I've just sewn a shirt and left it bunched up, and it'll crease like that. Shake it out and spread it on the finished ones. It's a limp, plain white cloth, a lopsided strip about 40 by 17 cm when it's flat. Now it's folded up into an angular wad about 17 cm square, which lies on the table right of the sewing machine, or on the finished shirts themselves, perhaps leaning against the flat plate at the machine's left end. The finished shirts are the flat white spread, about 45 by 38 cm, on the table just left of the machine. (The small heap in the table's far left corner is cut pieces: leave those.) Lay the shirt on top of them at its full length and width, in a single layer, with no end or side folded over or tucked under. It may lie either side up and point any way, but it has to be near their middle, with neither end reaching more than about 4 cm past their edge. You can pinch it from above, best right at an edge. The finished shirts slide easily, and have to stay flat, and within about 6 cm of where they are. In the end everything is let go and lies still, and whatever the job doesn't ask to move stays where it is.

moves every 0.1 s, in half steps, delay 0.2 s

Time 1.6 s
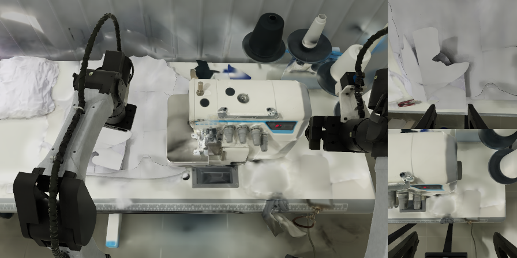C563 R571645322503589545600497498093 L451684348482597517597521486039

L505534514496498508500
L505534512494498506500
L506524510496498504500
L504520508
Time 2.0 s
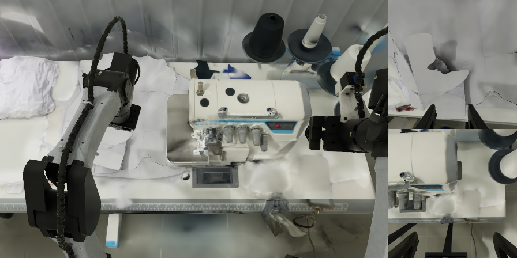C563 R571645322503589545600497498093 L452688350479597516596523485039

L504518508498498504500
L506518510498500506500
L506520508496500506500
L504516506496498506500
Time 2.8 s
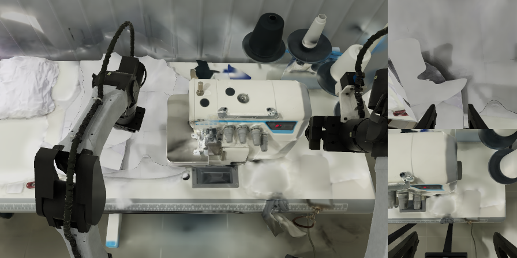C563 R571645322503589545600497498093 L453693351478597513596524484039

L500498504
hold
hold
L498502496
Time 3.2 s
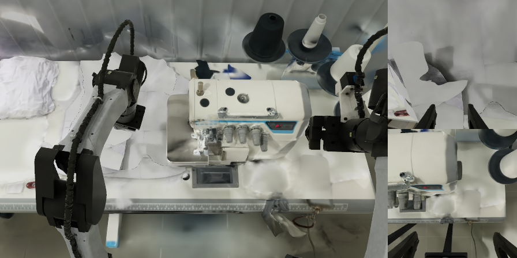C563 R571645322503589545600497498093 L453693353477596514596525485039

hold
hold
hold
L498518496
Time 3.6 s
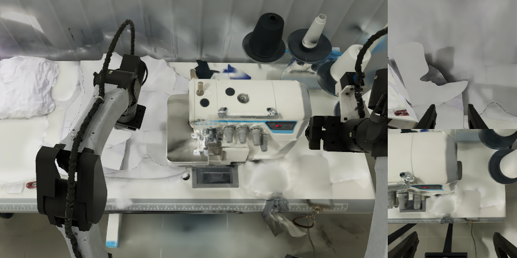C563 R571645322503589545600497498093 L453693353476596514596526485039

L496534496
L494546494
L494540496
L492532502
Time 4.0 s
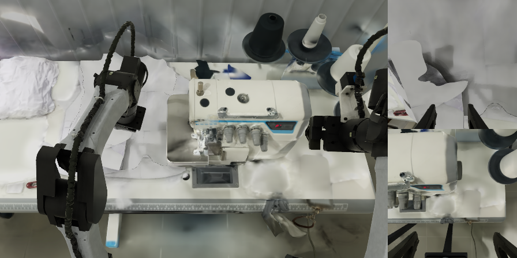C563 R571645322503589545600497498093 L453696351476596512595526485039

L492528506
L492530504
L492530502
L492526500
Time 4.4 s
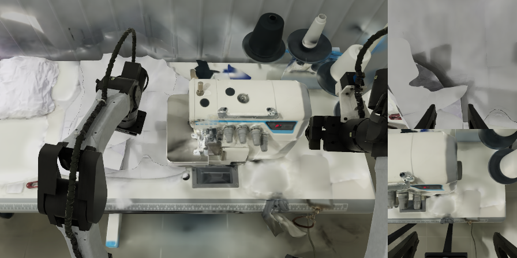C563 R571645322503589545600497498093 L453699351476596513595526485039

L490526500
L488526501
L486528501
L488524499
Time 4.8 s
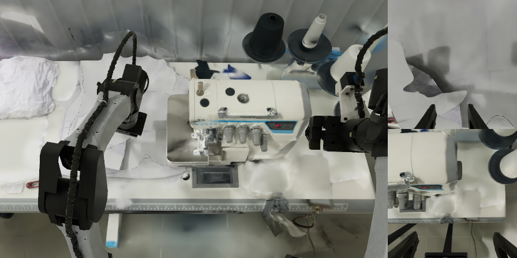C563 R571645322504589545600497498093 L453701352476596514596526485039

L490518498
L492514498
L492512498
L494510498
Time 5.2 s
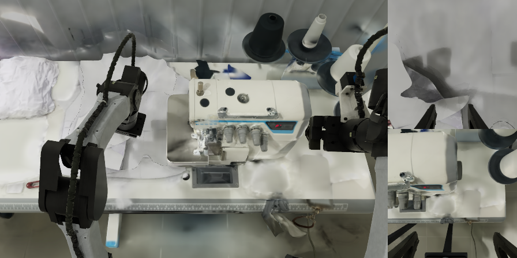C563 R571645322504589545600497498093 L452703352476596513596526486039

L496504500
hold
hold
hold
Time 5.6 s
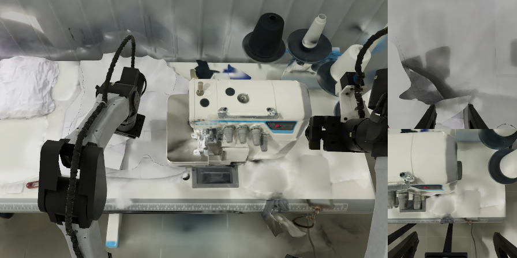C563 R571645322504589545600497498093 L451704352476596514595526484039

hold
hold
hold
hold
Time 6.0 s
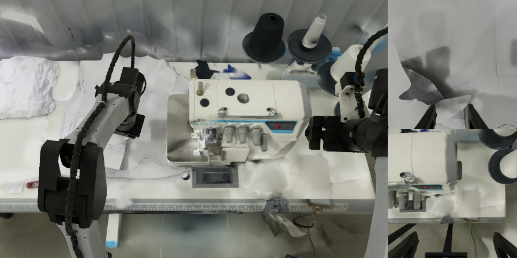C563 R571645322504589545600497498093 L451704352476596514595526485039

L502502498500502500461
L502502498500502500461
L502500498500502500482
L502496500500500500492
L502496500500500500492
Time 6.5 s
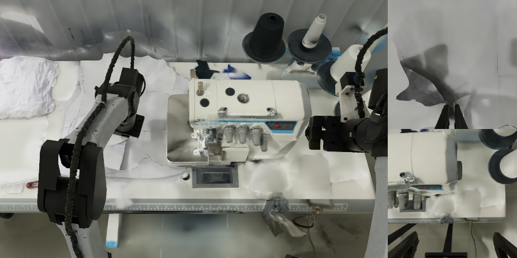C563 R571645322504589545600497498093 L451705352476596513595526484008

L502496500500500500492
L502496500
L502496500
L502496500
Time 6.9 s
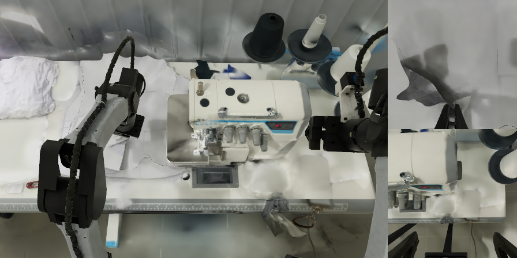C563 R571645322504589545600497498093 L451705352476596513595526484008

L502496502
L502496502
L502496502
L502496502
L500496502
L500496502
L500496502
L500496502
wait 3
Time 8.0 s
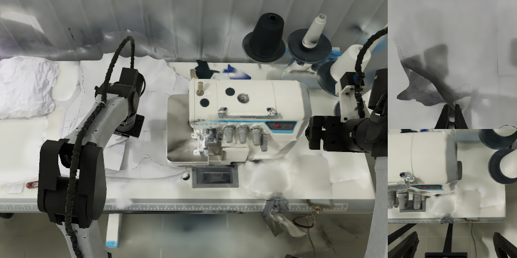C563 R571645322504589545600497498093 L451705352476596513595526484008

hold
hold
hold
hold
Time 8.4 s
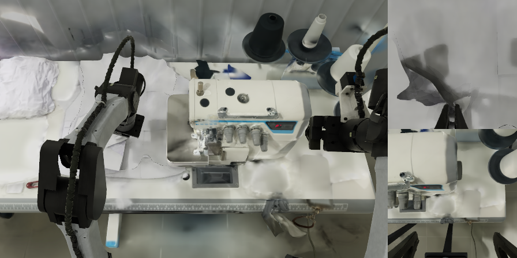C563 R571645322504589545600497498093 L451705352476596513595526484008

hold
hold
hold
hold
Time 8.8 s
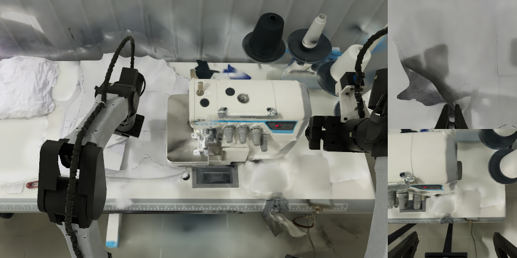C563 R571645322504589545600497498093 L451705352476596513595526484008

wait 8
L492484500503494488492
L484466499505486474492
L478450499508480462492
L474438497508478456492
L480440491506478452492
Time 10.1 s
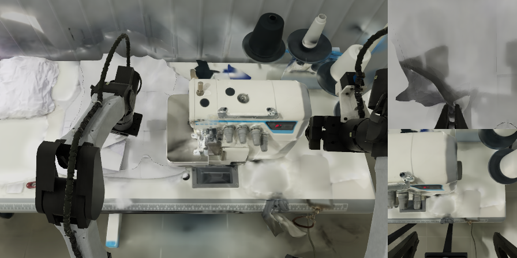C563 R571645322504589545600497498093 L449701353484598515598518489008

L489446487504480450492
L495450486502480450492
L497446486504480450492
L497440488508476454492
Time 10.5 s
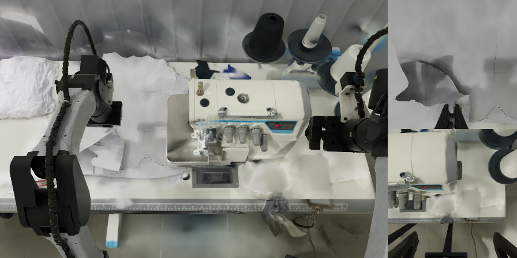C563 R571645322504589545600497498093 L442692354502598520600498503008

L497436488512472456492
L496430490514468461492
L494428492516466463492
L492430496516464463492
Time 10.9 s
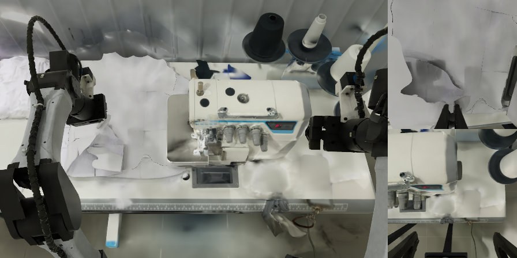C563 R571645322504589545600497498093 L438683353517595527596478517008

L490430498518464463492
L490428502518462463492
L490426504520462463492
L496422506522464463492
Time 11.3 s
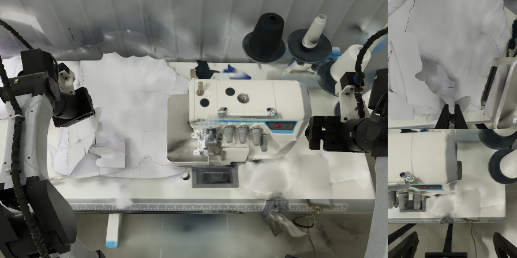C563 R571645322504589545600497498093 L434673351523590538587463533008

L498416510524464463492
L502414510527464467492
L505412512531464471492
L510410510533462475492
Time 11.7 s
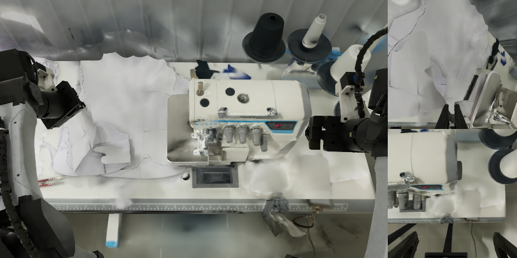C563 R571645322504589545600497498093 L432662351527583550572449546008

L510414510533462477492
L511416513533460479492
L509418514535460482492
L509414516535458484492
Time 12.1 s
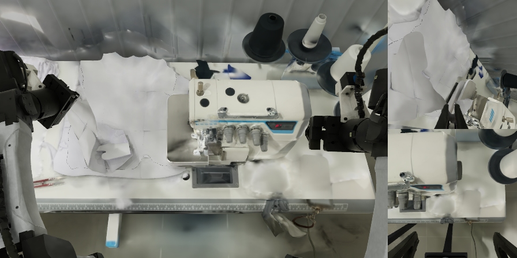C563 R571645322504589545600497498093 L433649349522572566556435551008

L505406516535456486492
L503394514537454488492
L502390510537454488492
L502382506542456490492
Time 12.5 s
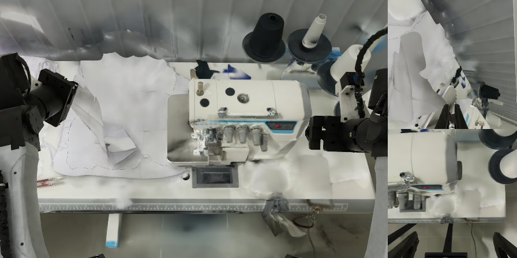C563 R571645322504589545600497498093 L437637348513562578541425552008

L500372502548458492492
L504352494552460496492
L507336488556460496492
L507322484558460499492
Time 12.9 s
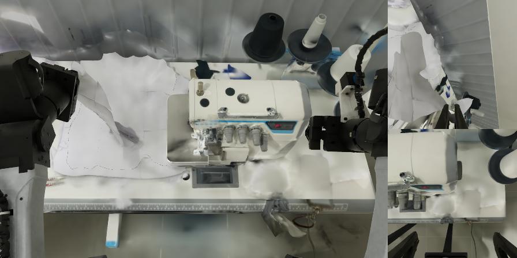C563 R571645322504589545600497498093 L441624346502550587528417547008

L505320480558460497492
L495370488544468498492
L484418497530474497492
L478460505518482499492
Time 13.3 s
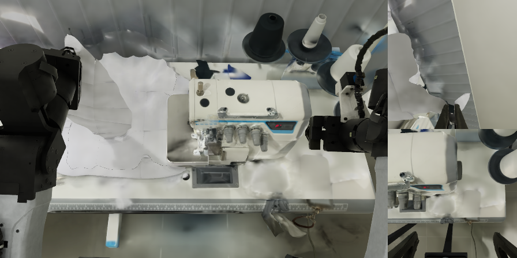C563 R571645322504589545600497498093 L447601343490529595523408531009

L484474509514488501492
L490474510514492501492
L493474512514496501492
L495478512512498501492
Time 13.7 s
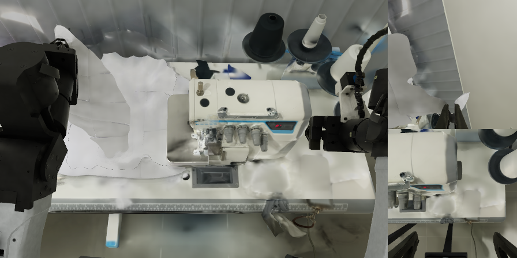C563 R571645322504589545600497498093 L444599342483527595520407530009

L500484510508500500492
L502492508
L502498506
hold
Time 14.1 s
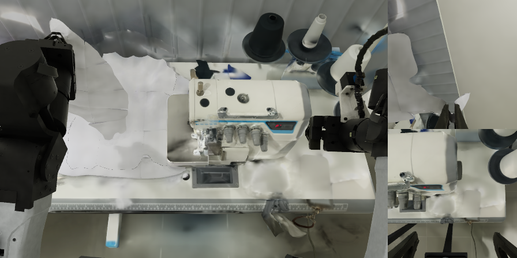C563 R571645322504589545600497498093 L444596343482522596520405525009

hold
hold
hold
hold
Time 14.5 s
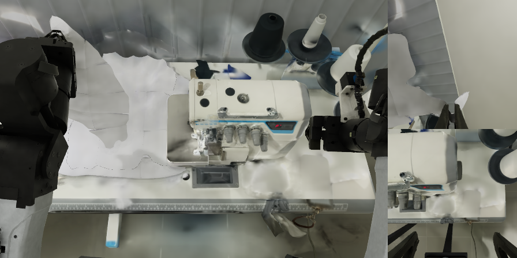C563 R571645322504589545600497498093 L444596344482522596520405525009

hold
hold
hold
hold
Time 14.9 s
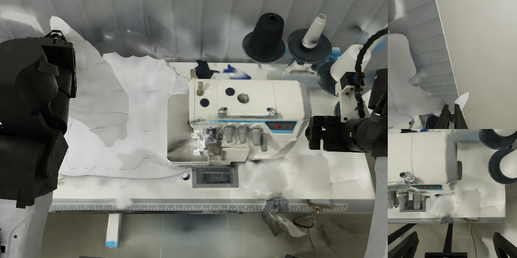C563 R571645322504589545600497498093 L444596344482522596520405525009

hold
hold
hold
hold
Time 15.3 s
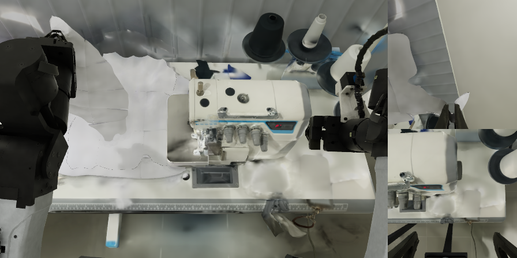C563 R571645322504589545600497498093 L444596344482522596520405525008

hold
hold
hold
hold
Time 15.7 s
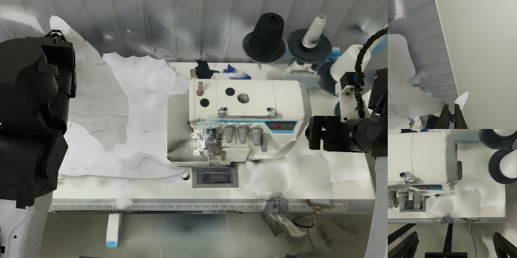C563 R571645322504589545600497498093 L444596344482521596520405525008

hold
hold
hold
hold
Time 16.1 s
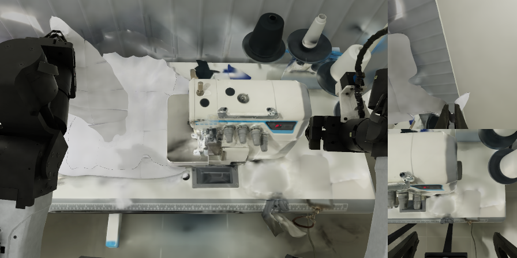C563 R571645322504589545600497498093 L444596344482522596520405525008

hold
hold
hold
hold
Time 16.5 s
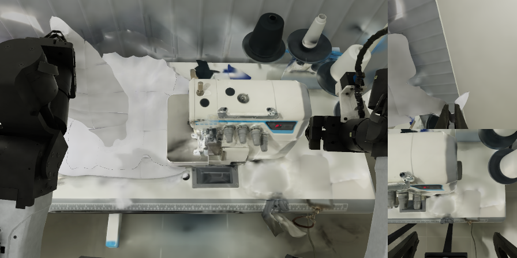C563 R571645322504589545600497498093 L444597344482522596520405525008

hold
hold
hold
hold
